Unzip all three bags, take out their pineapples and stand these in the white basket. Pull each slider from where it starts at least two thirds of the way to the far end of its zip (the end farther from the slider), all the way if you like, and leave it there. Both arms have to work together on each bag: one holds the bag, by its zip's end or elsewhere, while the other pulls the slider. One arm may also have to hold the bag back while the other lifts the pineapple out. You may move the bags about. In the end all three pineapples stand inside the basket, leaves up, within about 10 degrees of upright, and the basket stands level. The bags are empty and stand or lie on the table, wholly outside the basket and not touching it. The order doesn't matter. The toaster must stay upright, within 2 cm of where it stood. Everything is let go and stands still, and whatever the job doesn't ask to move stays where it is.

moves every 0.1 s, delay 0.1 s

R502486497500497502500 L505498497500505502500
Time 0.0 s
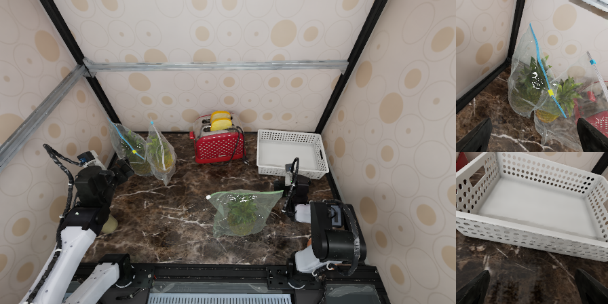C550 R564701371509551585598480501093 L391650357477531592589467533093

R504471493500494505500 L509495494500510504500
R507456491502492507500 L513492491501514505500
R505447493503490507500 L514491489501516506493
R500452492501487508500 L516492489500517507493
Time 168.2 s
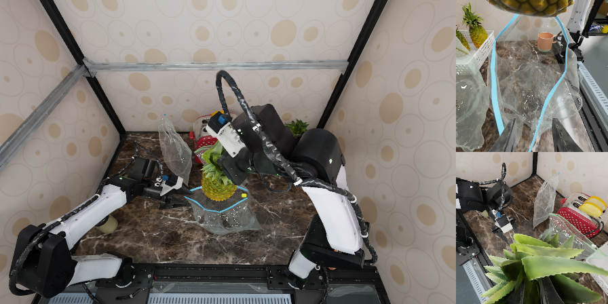C550 R491602325443566549563497577016 L461667331593536491491499400039

R495476501506500511490
R495483501504499508490
R494490502503499505490
R494496502
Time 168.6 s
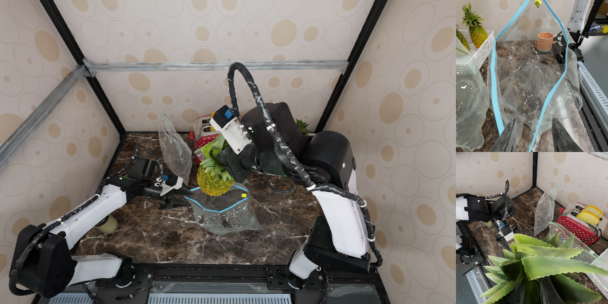C550 R491597325438558552564499577016 L461667331593536491491499400039

R496500501
R498501500
R499502499
hold
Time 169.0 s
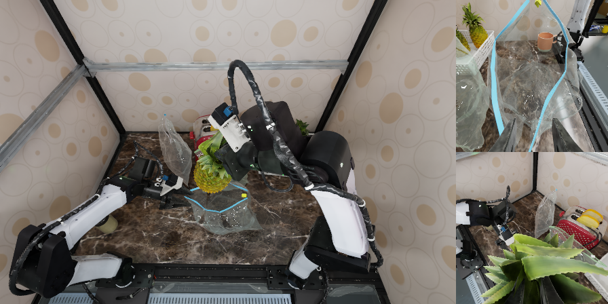C550 R490596326437557553564500577016 L461667331593536491491499400039

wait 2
R510502511499504499490 L496492500500500500505
R520502523500508499490 L492483500500500500505
R526502530500511499490 L489478500
R530502534500513499490 L485478499499497500500
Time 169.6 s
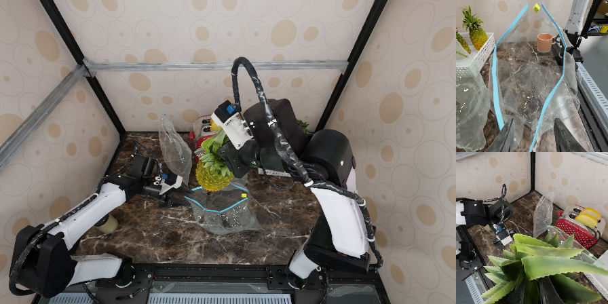C550 R492596329439557555567500574016 L461663331593536491490501401043

R529500533501512499490 L481481497497494501500
R527500531501511500490 L480483495497492501500
R527500532501510500490 L477479495498488500510
R526501534501510500490 L475478497499485500510
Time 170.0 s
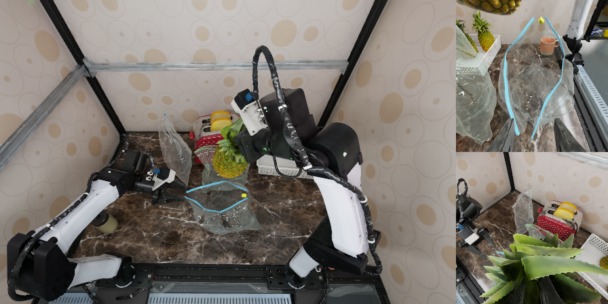C550 R503597340449558564578500562016 L456657332593536496495500400045

R525500533501510500490 L474480498498483500505
R524501535501510500490 L474483499497482501506
R523503537501510500490 L473486500495480501506
R523503537502510500490 L474489501495480501500
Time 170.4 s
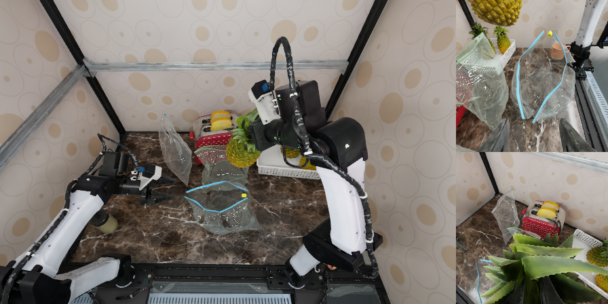C550 R513597349458557570586500552016 L449649331594533511510503401056

R523502538502511500490 L481495501495485502500
R523502539502511499490 L489502501495491502500
R523501539501511500490 L493507503495494503500
R525500540502511500490 L494507504496495503500
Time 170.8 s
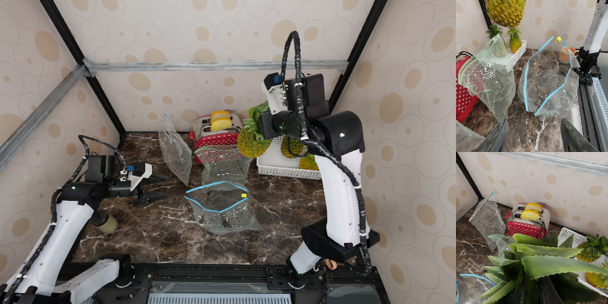C550 R521598360467557576592500540016 L444645331592532520521502402058

R528500539503512500490 L494507504497495503500
R527500535503511500490 L494506504497495503500
R526503536503512500490 L495505503498496502500
R526508539502514500490 L497503501
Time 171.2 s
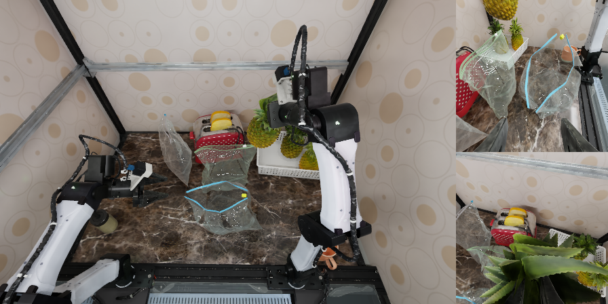C550 R529599370476555580596500529016 L443646332591534522523500403058

R523509535502513500490 L499502500
R523517537499512499490
R523522539496511499490
R522523537495510499490
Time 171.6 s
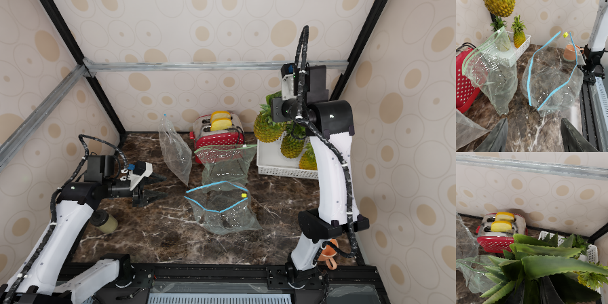C550 R535602378485555582598499519016 L443647332590536523525499403058

R521530535493508499490
R519532529492507499490
R518532527492506499490
R516539528490505499490
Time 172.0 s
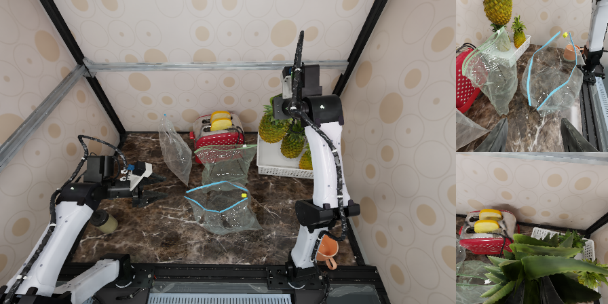C550 R541611388491561578599498513016 L443647332590536523525499403058

R514545529489505499490
R514547527489504499490
R512536520491504499490
R512535520492504500490
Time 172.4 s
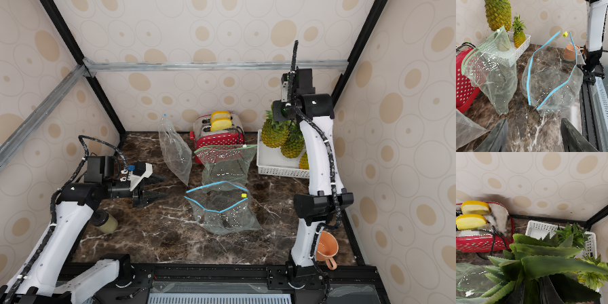C550 R544623395495569572600498509016 L443647332590536523525499403058

R513536521492504500490
R515541523490504499490
R514538520491504499490
R512542518490504500490
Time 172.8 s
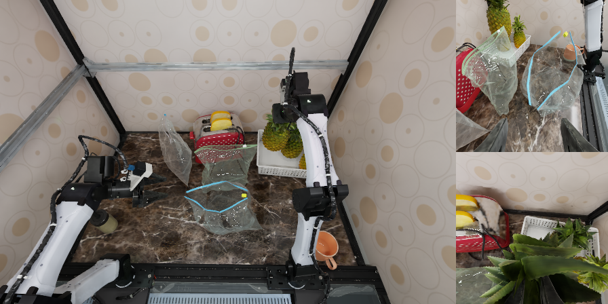C550 R546632401497574567600498507016 L443647332590536524525499403058

R512540514491504500490
R513540514491504500490
R513537514492504500490
R511538510493503500490
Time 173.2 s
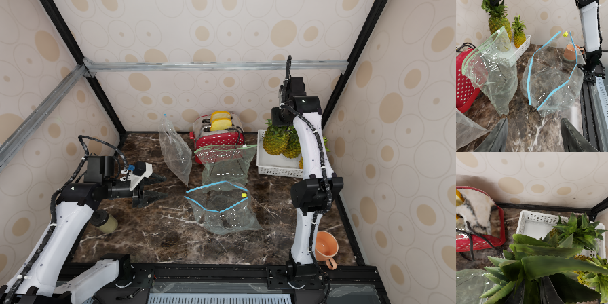C550 R548641405498578562600498505016 L443647332590536524525499403058

R509534505495503500490
R508529502496502500490
R508512500
R509497500504502501490
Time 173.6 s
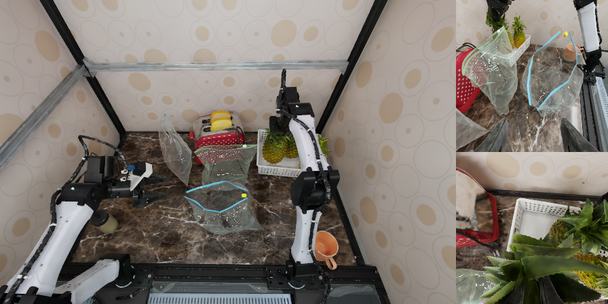C550 R549656407499584554600498505016 L443647332590536524525499403058

R509493499505502501490
R509494497504502501490
R508496497503502501490
R508498497
